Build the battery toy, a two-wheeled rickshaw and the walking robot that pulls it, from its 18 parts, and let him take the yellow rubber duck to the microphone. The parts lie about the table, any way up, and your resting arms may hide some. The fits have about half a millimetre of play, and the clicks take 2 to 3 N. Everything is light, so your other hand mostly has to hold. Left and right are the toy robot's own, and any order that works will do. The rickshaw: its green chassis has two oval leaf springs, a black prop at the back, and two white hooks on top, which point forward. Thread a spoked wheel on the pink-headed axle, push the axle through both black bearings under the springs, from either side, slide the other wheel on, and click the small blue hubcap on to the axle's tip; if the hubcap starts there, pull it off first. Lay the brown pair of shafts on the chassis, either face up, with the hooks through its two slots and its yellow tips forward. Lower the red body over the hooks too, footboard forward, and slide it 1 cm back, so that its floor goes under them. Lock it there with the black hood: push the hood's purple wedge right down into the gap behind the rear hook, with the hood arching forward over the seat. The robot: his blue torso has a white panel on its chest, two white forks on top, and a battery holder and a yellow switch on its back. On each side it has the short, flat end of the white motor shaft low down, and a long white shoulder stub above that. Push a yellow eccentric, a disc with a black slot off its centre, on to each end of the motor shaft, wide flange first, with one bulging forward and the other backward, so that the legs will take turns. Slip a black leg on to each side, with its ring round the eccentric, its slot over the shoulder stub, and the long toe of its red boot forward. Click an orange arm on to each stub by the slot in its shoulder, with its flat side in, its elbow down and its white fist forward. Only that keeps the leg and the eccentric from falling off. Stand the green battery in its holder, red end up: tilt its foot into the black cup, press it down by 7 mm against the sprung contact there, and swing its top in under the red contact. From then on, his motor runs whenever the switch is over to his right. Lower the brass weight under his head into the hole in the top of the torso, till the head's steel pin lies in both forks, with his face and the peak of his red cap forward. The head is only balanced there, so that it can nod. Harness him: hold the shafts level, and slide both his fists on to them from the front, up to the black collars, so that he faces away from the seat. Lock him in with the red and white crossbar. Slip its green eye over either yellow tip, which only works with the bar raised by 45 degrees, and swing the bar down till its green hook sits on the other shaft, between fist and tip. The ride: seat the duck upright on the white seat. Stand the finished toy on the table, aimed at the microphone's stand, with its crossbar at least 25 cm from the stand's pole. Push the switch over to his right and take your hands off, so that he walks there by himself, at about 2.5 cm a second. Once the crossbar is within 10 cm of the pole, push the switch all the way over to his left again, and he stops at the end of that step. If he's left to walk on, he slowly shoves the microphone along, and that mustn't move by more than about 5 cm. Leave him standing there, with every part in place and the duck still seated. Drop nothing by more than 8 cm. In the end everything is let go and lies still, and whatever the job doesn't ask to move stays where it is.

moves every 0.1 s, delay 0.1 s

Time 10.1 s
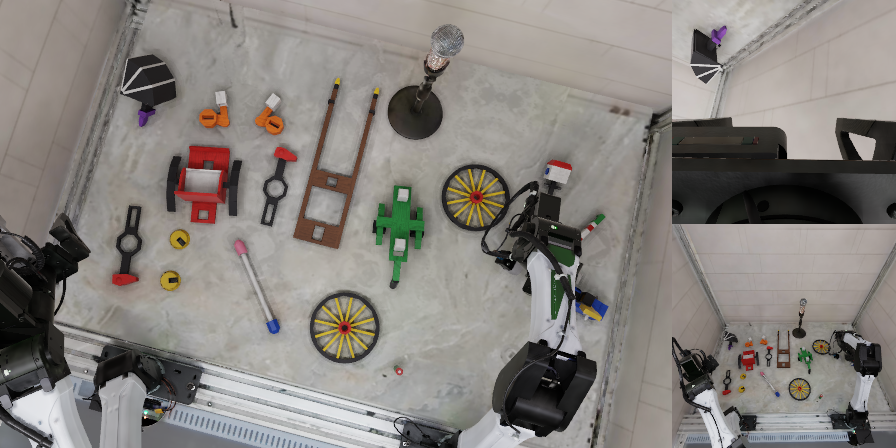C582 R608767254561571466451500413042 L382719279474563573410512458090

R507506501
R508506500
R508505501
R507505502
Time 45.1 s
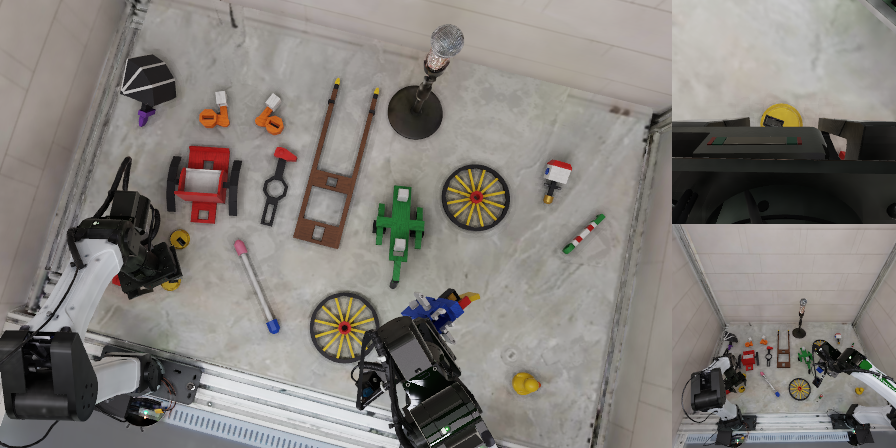C582 R534727237510590542557529423032 L415777261515595471408503461059

L501510502
L501510501
L501510502
L501510501
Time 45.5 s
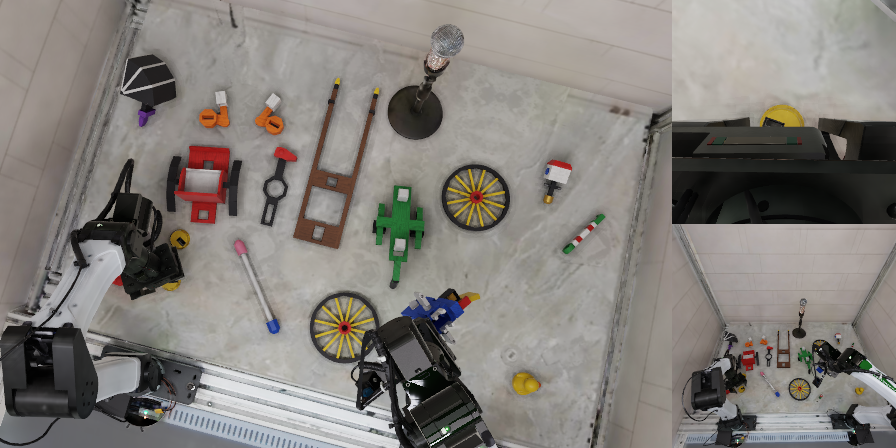C582 R534727237510590542557529423032 L415780260515595472408503461059

L501508502
L501505502
L501503503
L501502502
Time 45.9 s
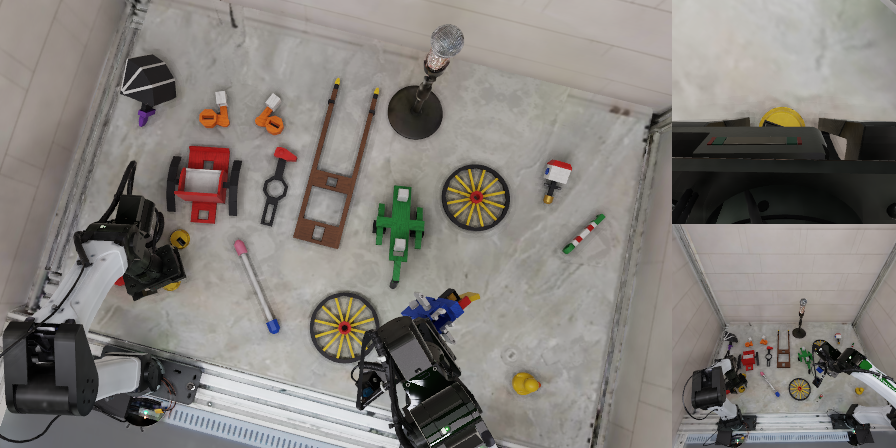C582 R534727237510590542557529423032 L415782260515595472408504461059

L500502501
hold
hold
L500501501501500500470
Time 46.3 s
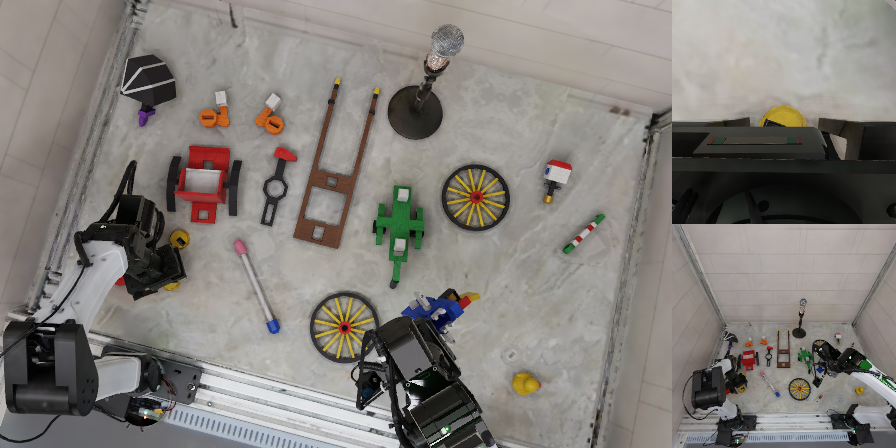C582 R534727237510590542557529423032 L415782260515595473408504461059

L500501501501500500470
L500501501501500500484
L500501501501500500489
L500501501501500500489
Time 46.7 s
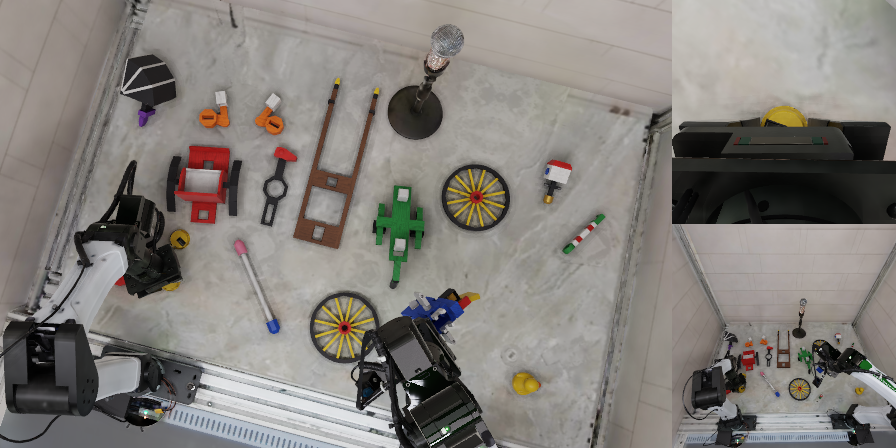C582 R534727237510590542557529423032 L416782260515595473408504461041

L500501501501500500489
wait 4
L500491501
L500482501
L508471496501495500490
L516460492501489501490
L531467484501479500490
L541478476499469499490
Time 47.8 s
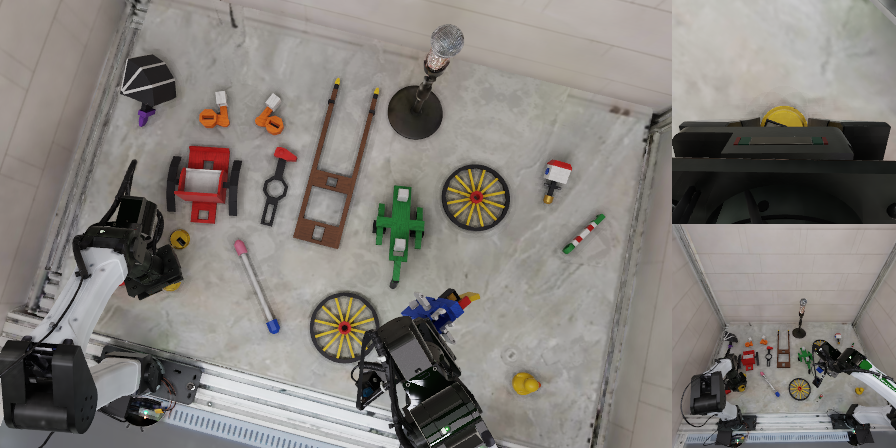C582 R534727237510590542557529423032 L418776260515596477409504458041

L539496473496468498490
L532508476494470497490
L520514490496477497490
L513516500499485497490
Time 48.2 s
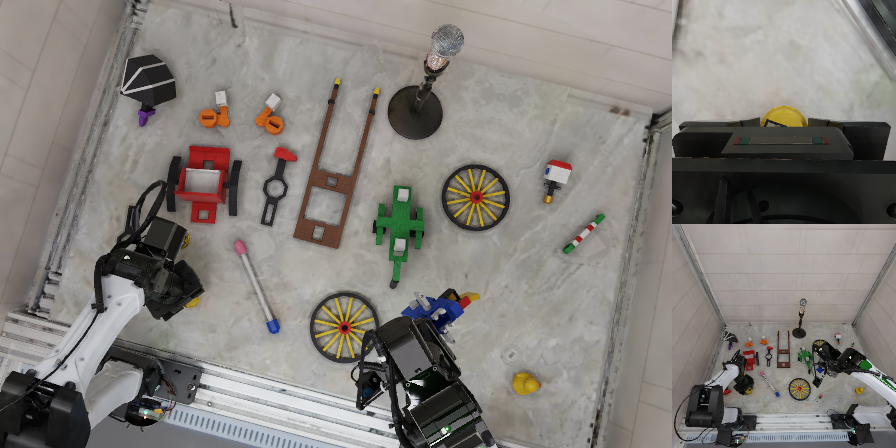C582 R534727237510590542557529423032 L428776251519596478421501439041

L509509506501491497490
L507504506501495497490
L505499505501497497490
L504498502500498497490
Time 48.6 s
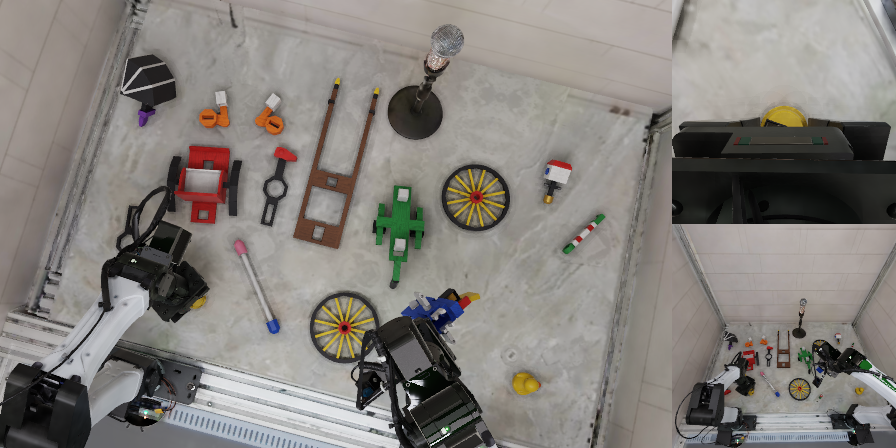C582 R534727237510590542557529423032 L430779252521596481427502431041

L504498500
L504498499
L504498499
L504498499
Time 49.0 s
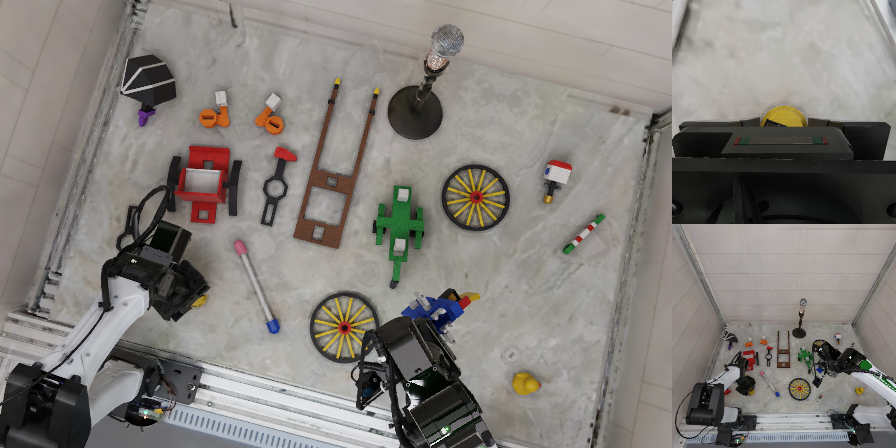C582 R534727237510590542557529423032 L430779253522596482428503431041

L503498499
L503498499
L502498499
L502498499
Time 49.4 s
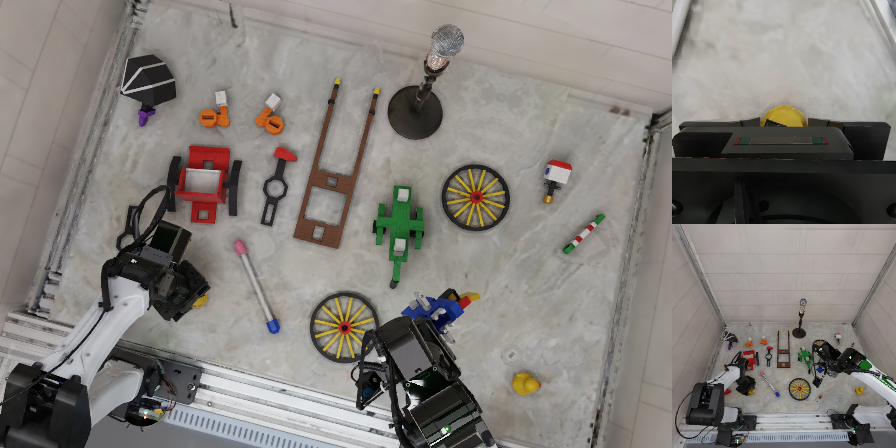C582 R534727237510590542557529423032 L430779252522596481428503431041

L502498499
L502498499
L502498499
L502498499
L501498499
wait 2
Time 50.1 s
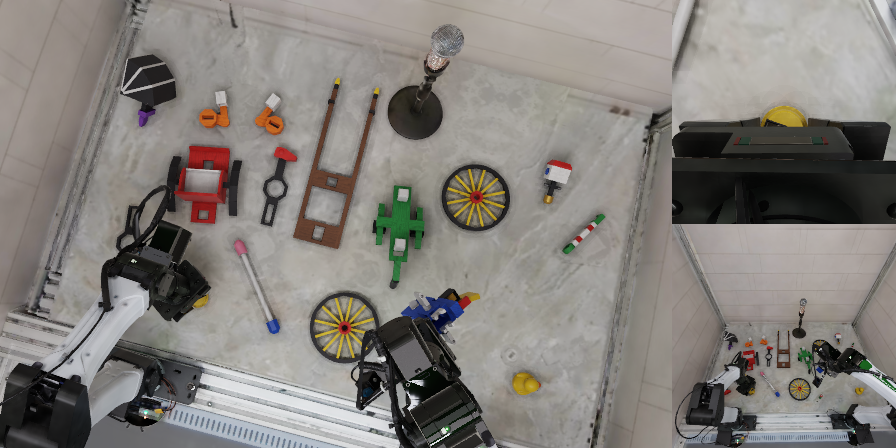C582 R534727237510590542557529423032 L431779252524595481428504431041

hold
L500502500
L500505500
L500507500500499500490
L500508501
L500509501
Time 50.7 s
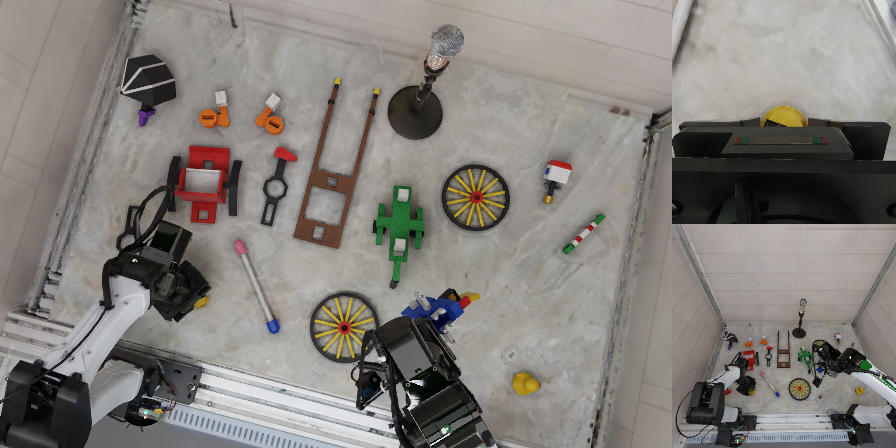C582 R534727237510590542557529423032 L431780252524595480428503430041

L501507502
L501506502
L501504502
L500503502
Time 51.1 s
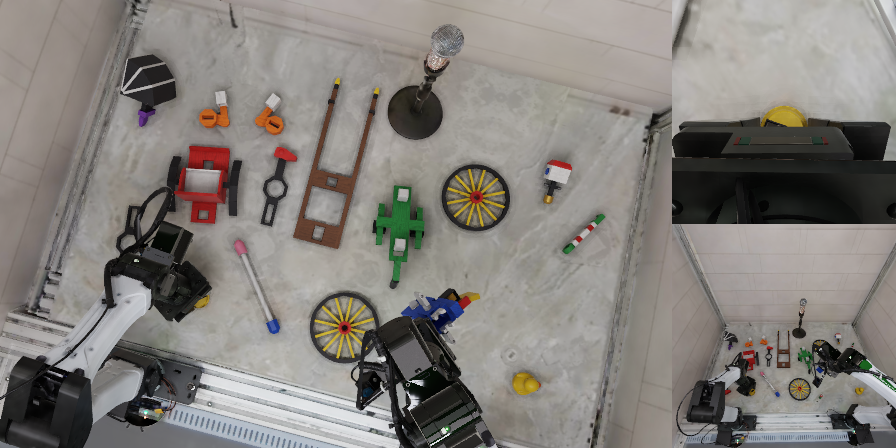C582 R534727237510590542557529423032 L431782252524595481429503430041

L500503501500500500514
L500503501
L500503501
L500502501501500500491
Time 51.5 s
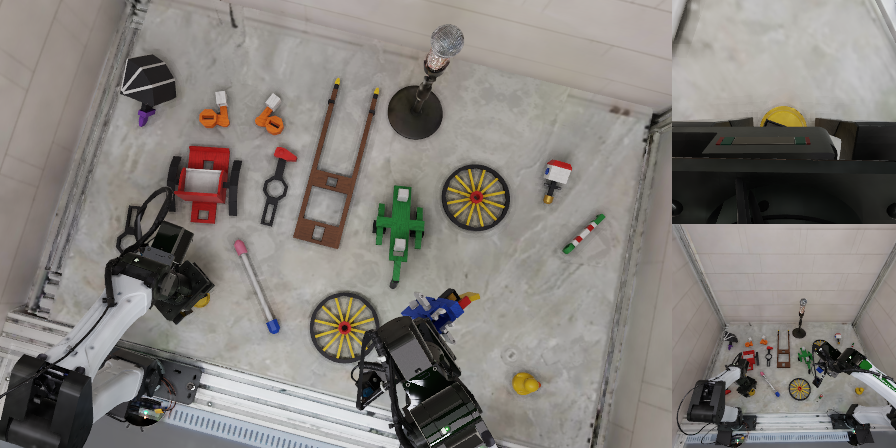C582 R534727237510590542557529423032 L431782252524595480429503430053

L500502502501500500491
L500502501501500500494
hold
hold
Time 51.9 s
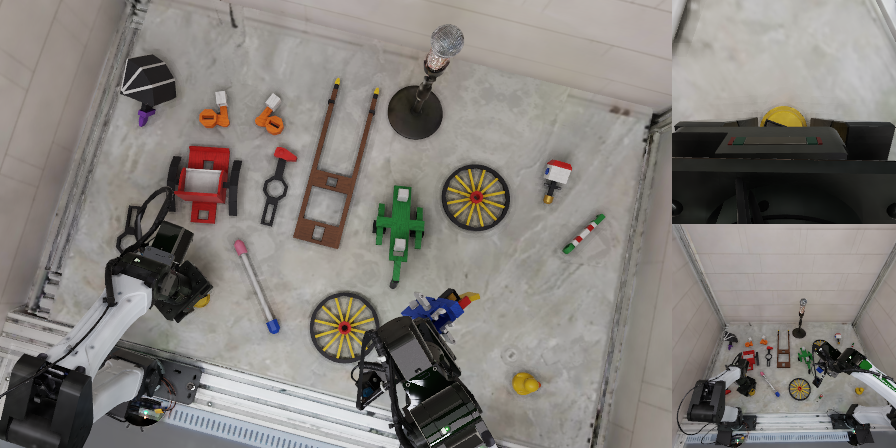C582 R534727237510590542557529423032 L431782252524595480429503430045

hold
L500501501501500500516
L500501501501500500516
L500501501501500500509
hold
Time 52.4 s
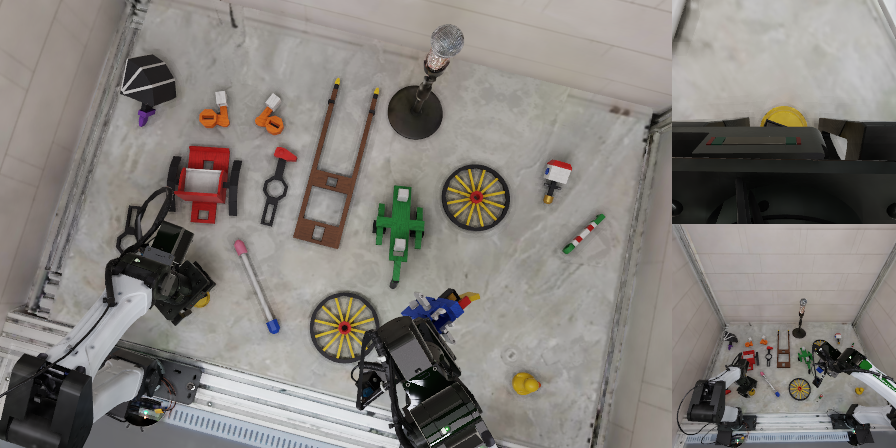C582 R534727237510590542557529423032 L431782252524595481429503430059

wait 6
L498493502
L497485503
L494472505
L492460508
L493463506
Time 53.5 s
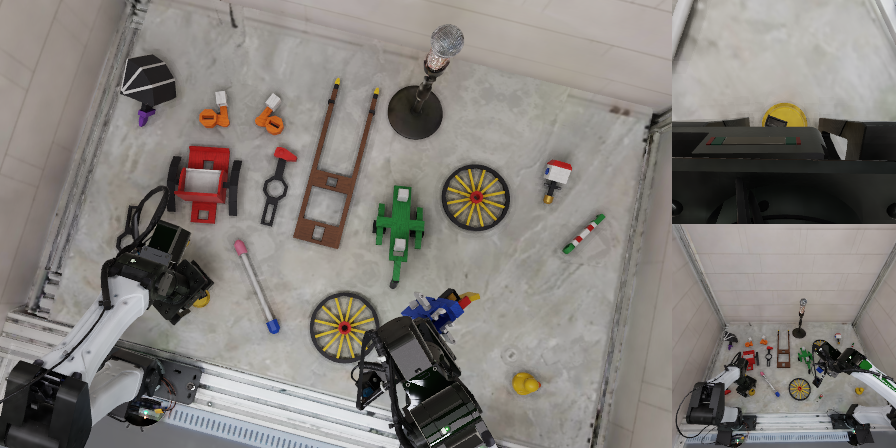C582 R534727237510590542557529423032 L431779254524595482430505429060

L494473500498502501500
L495489492495502502500
L496497492496502502500
L498500495498502501500
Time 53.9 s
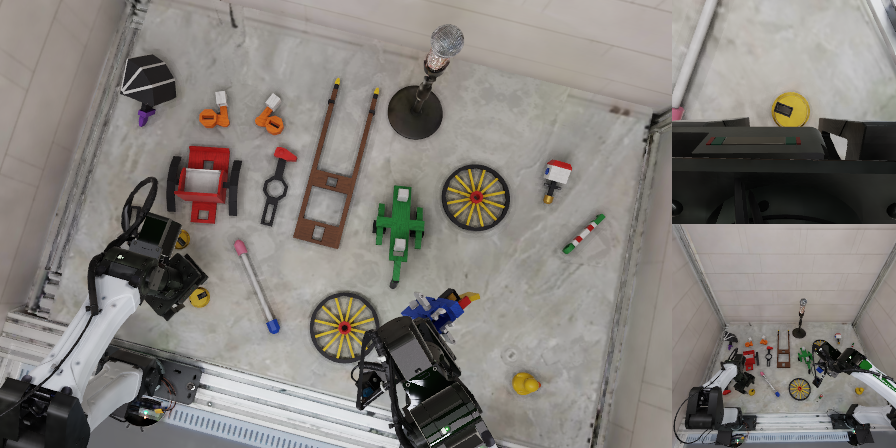C582 R534727237510590542557529423032 L430772255525595483430505429060

L499503496
L499503496
L499501498
hold
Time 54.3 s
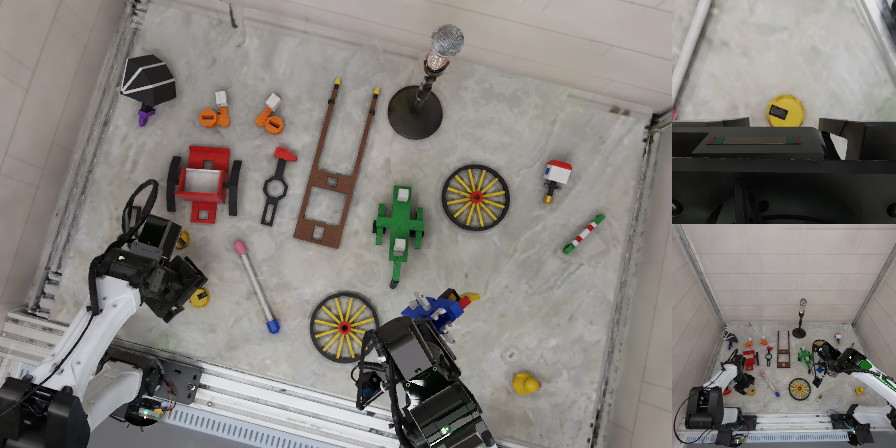C582 R534727237510590542557529423032 L429773254524595482430504428060

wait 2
L500506499
L502512498
L503516497
L503513498
L503510501
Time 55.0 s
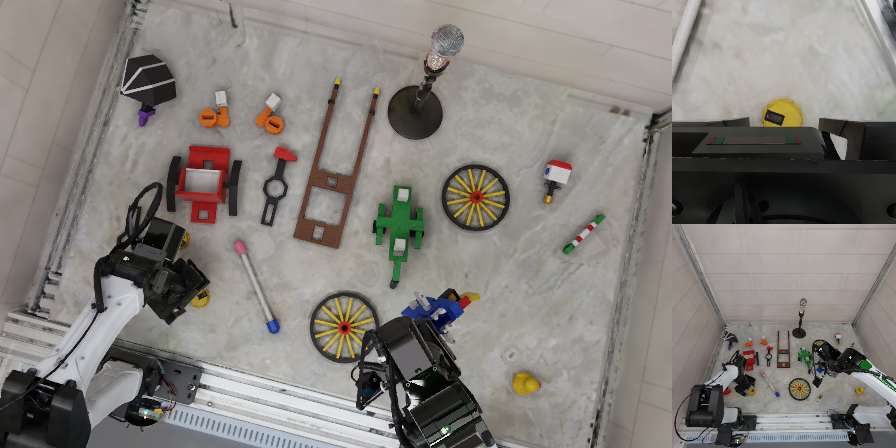C582 R534727237510590542557529423032 L430777253524595480429503429060

L503508502
L503509501
L502510500
L502510500
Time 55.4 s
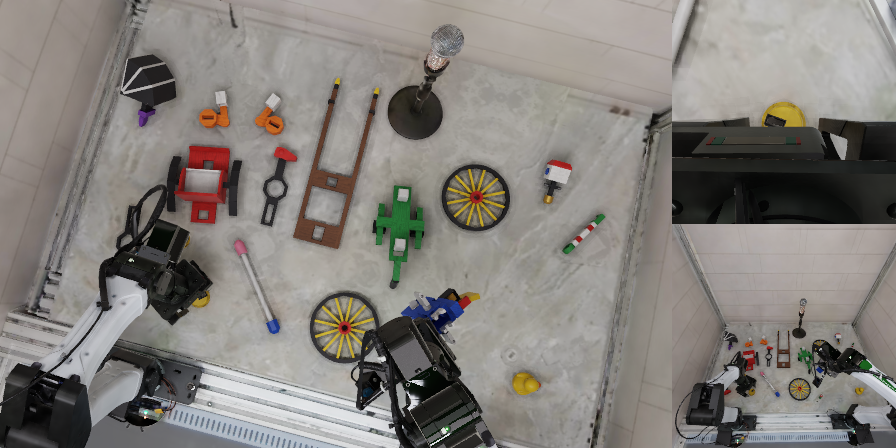C582 R534727237510590542557529423032 L430779253524595481429504430060

L502509500
L502506501
L502503501
L501501501
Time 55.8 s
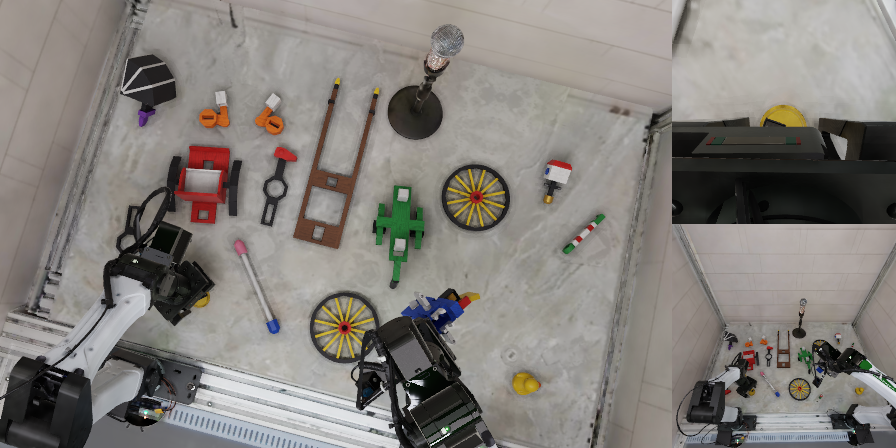C582 R534727237510590542557529423032 L431782252524595481429504430060

hold
hold
hold
L500501499499500500469
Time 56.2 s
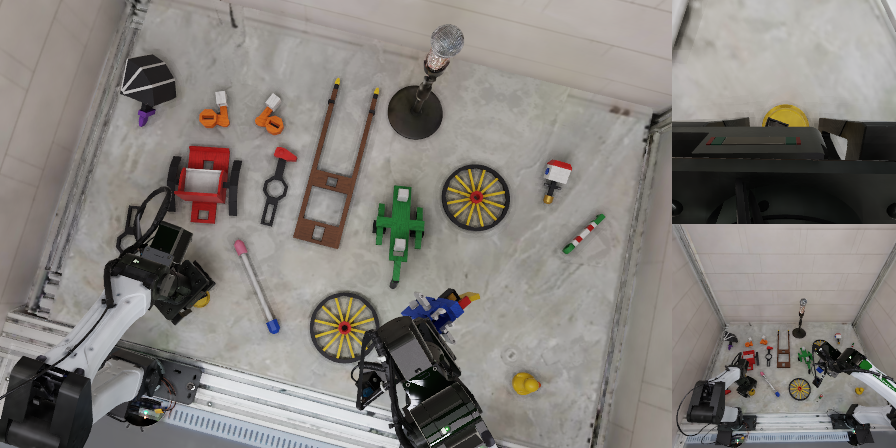C582 R534727237510590542557529423032 L431782253524595482429505430060

L500501499499500500469
L500501499499500500483
L500501499499500500489
L500501500499500500489
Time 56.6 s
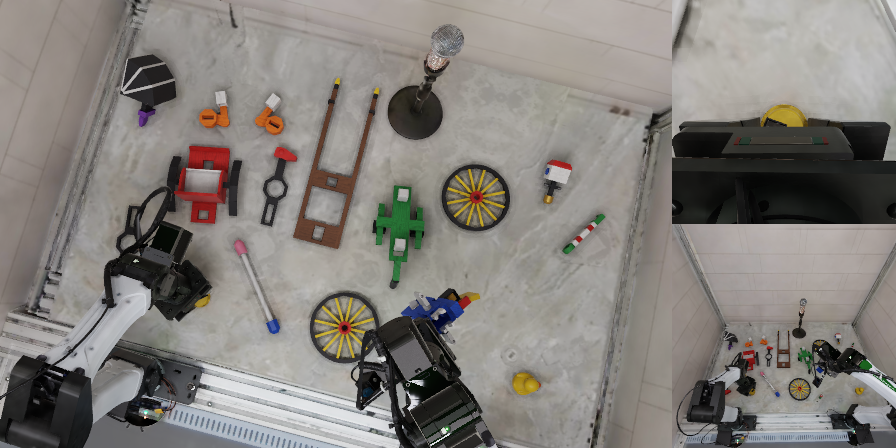C582 R534727237510590542557529423032 L431782253524595482429504430041

L500501500499500500489
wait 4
L500493500
L500486500500500500490
L500473500
L500461501
L500472500
L498488496
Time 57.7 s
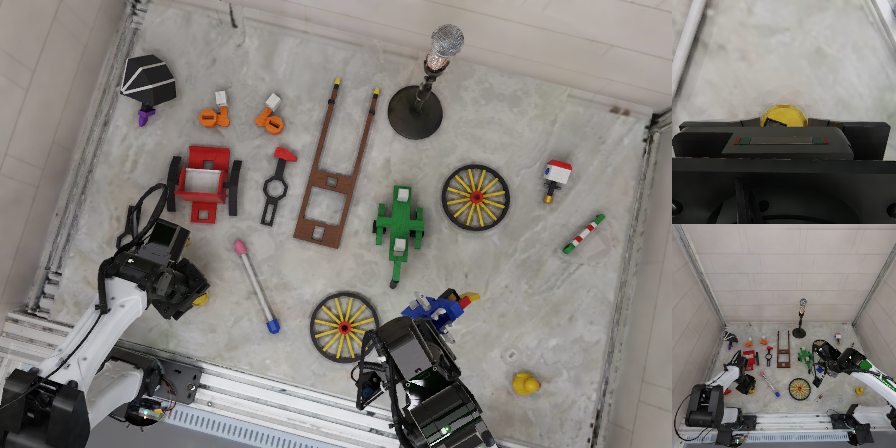C582 R534727237510590542557529423032 L431776254525596484429506430041

L496503491496500502490
L497506493496500502490
L498508494496500501490
L499508497
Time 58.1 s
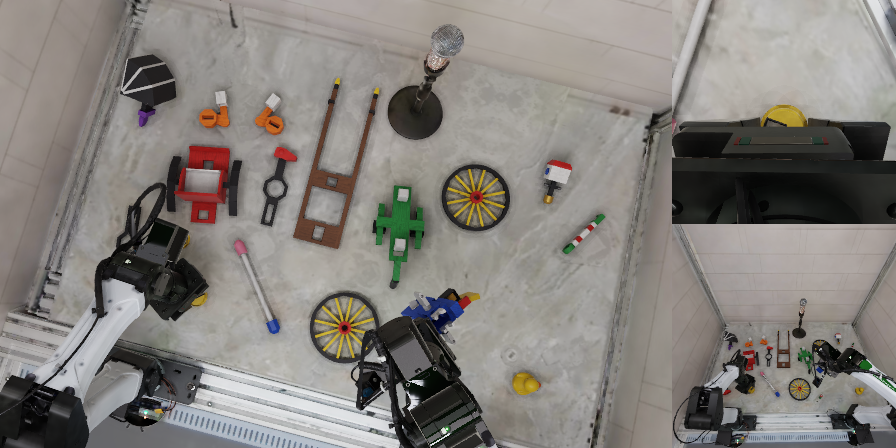C582 R534727237510590542557529423032 L431775253524595482429505430041

L499508499
L500507501
L500505501
L501503501
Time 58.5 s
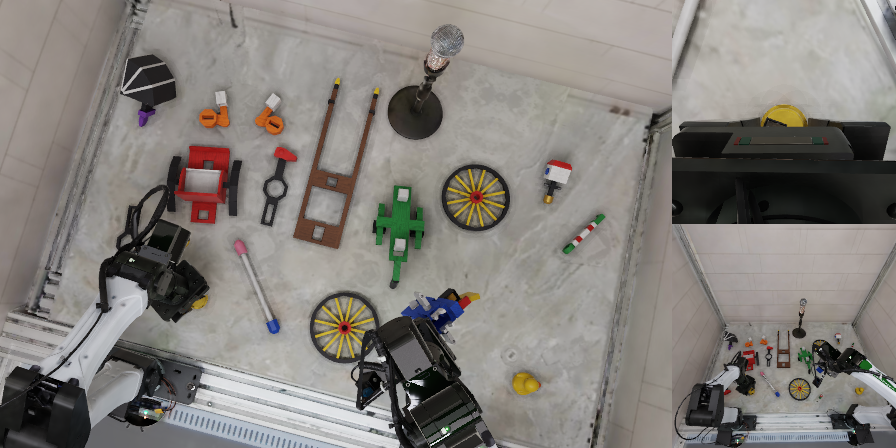C582 R534727237510590542557529423032 L431778252523595480429503430041

L500501501
hold
hold
hold
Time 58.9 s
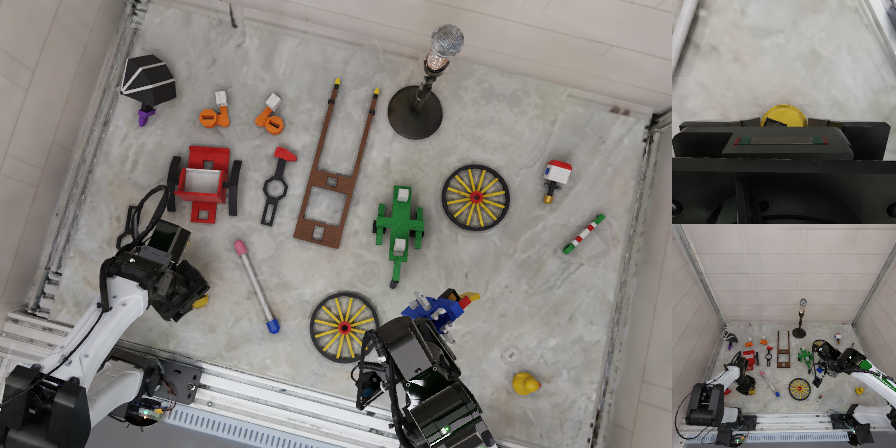C582 R534727237510590542557529423032 L431778252524595480429503430041

L500503500
L501506500
L501509500
L501507500
L500506501
L501505502
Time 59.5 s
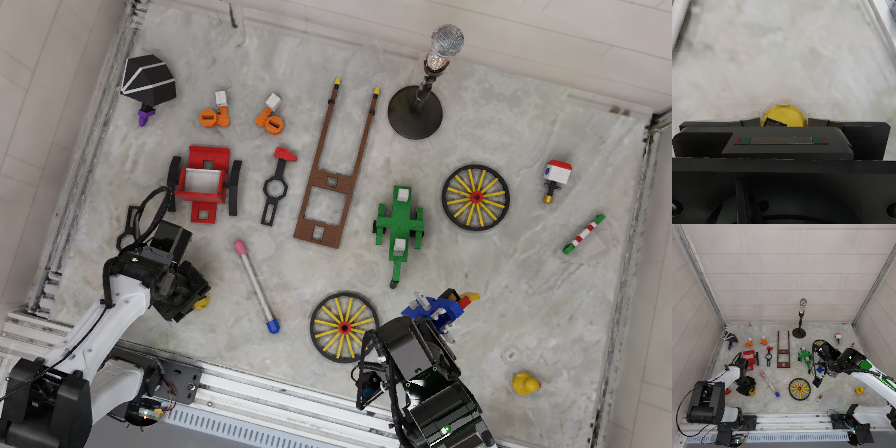C582 R534727237510590542557529423032 L431780252523595480429503430041

L500505501
L500504501
L500502501
hold
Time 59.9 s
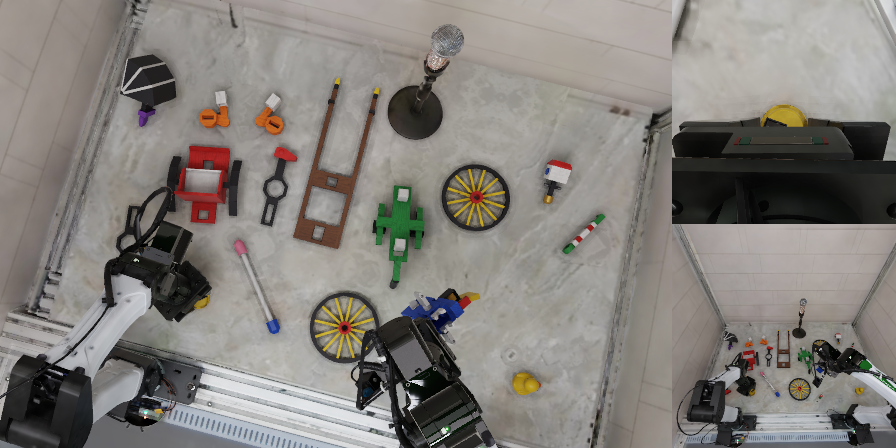C582 R534727237510590542557529423032 L431782252524595480429503430041

L501500500500500500514
L500500500
hold
L500500500500500500491
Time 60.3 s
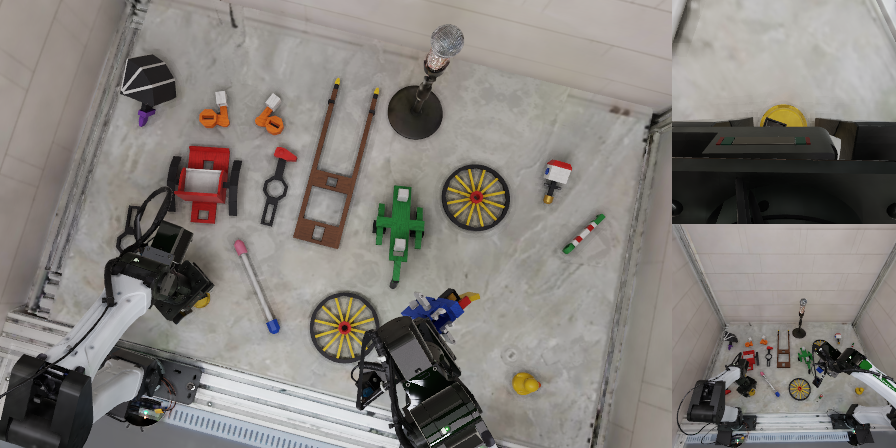C582 R534727237510590542557529423032 L431782252524595480429503430053

L500500500500500500491
L500500500500500500494
hold
hold
